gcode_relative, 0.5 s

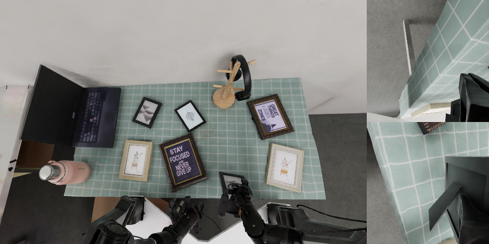R 99 -125 131, 47 14 -87, 88 -15 45, 11. L 13 6 55, 37 -46 -81, 92 33 23, 0. Camera 153 8 893, 27 10 -96, 4 -100 -9

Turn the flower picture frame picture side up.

T1 G91 G1 X50.3 Y2.6 Z-31.7 A-3.4 B-14.7 C-8.4 S0.0
